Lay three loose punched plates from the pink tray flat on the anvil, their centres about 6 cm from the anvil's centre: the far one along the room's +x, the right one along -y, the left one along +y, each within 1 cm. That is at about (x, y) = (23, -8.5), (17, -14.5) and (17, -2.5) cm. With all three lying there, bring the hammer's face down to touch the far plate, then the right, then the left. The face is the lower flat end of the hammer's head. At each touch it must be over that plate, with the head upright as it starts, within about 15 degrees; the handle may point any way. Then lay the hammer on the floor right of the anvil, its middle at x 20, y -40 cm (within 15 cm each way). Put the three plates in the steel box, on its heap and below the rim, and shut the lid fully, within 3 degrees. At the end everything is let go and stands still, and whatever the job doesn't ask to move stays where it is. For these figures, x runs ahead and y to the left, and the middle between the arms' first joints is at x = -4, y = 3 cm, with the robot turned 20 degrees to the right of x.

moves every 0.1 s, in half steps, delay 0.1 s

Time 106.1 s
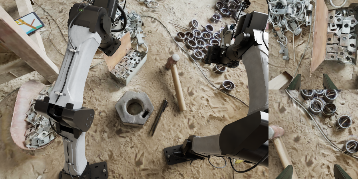C566 R588623343508589545599500483064 L474615352492589545579533448037

L500548506488502505500
L500530503492502503500
L499510499
L499504499
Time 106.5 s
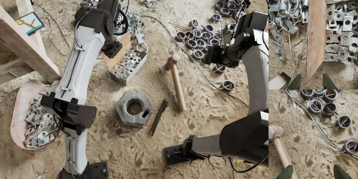C566 R588623343508589545599500483064 L474620353491591540577532445037

L499504501
hold
hold
L500494500
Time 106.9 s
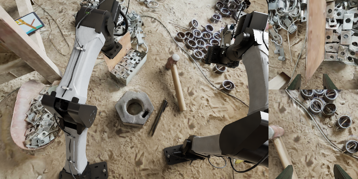C566 R588623343508589545599500483064 L474622353491592539577531445037

L500494500
L500496500
L500496500
L500496500
L500496500
L497512503501500501500
L493530507500500503500
L489540501499500504493
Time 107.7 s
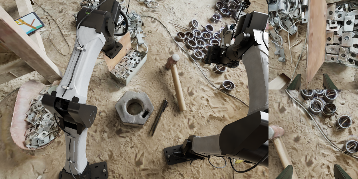C566 R588623343508589545599500483064 L474625355490592539577532445037

L484526497500500503493
L491500489504500501492
L499482486507500501495
L513472480510500504500
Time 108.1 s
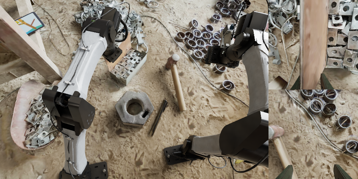C566 R588623343508589545599500483064 L472632355488592537577532445027

L526470475512500508500
L537474468513500512500
L548480462515500513500
L552490458515498513500
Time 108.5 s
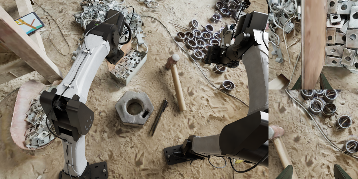C566 R588623343508589545599500483064 L476632352484590541574539445027

L552500455516496515500
L547510457516496515500
L543516455516494515500
L533518460516494515504
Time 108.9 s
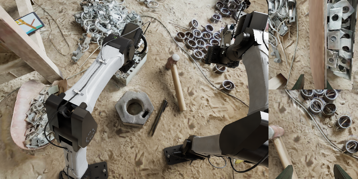C566 R588623343508589545599500483064 L486637346478586546569547445027

L525516466519492515500
L521512471520492513500
L520512472519492512500
L516508477519494512500
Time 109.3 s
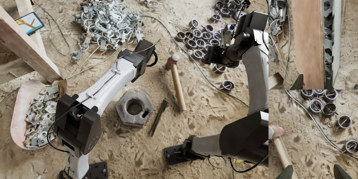C566 R588623343508589545599500483064 L491645342471582550565555448030

L513506480518494510500
L508506483516494509500
L509516481510496507500
L517506475
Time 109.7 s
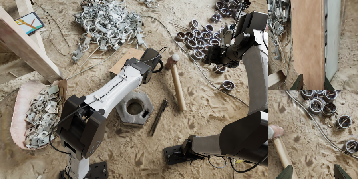C566 R588623343508589545599500483064 L492646341464575556562564454030

L525498469
L538478461
L549460461
L554430473505500491500
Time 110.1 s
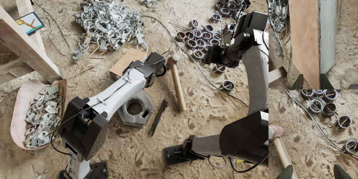C566 R588623343508589545599500483064 L495644336462575554559565452030

L547416481507496490500
L536412487508496491520
L529416491508496491520
L521452495504498496510
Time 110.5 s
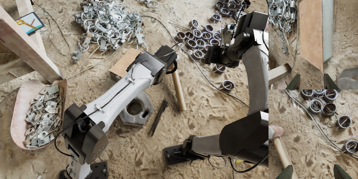C566 R588623343508589545599500483064 L500627333464575556561564453049

L518484498
L514508496
L512514495
L511510494
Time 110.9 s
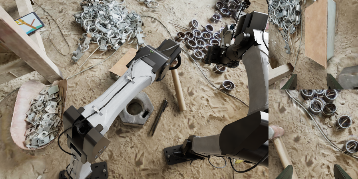C566 R588623343508589545599500483064 L501625334465575556562564454049

L511508494
L508508497
L504506498
hold
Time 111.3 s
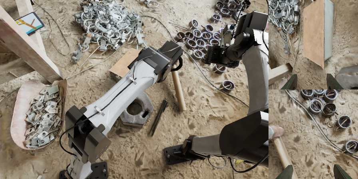C566 R588623343508589545599500483064 L502626333465575556562563454049

hold
hold
hold
hold
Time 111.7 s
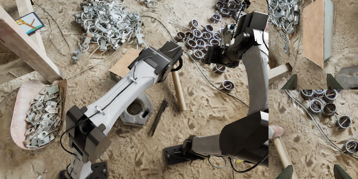C566 R588623343508589545599500483064 L502626333465575556562563454049

hold
hold
hold
hold
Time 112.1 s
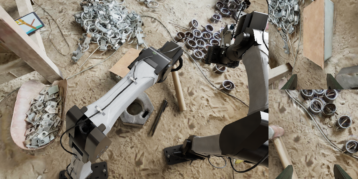C566 R588623343508589545599500483064 L502626333465575556562564455049

hold
hold
hold
hold
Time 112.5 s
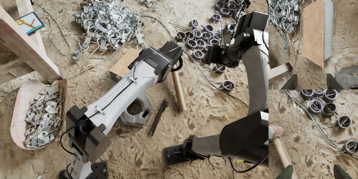C566 R588623343508589545599500483064 L502626333465575556562564455049

hold
hold
hold
hold
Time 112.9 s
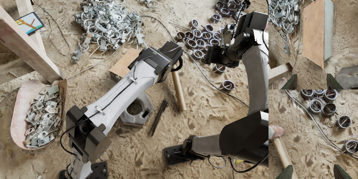C566 R588623343508589545599500483064 L502626333465575556562564455049

done
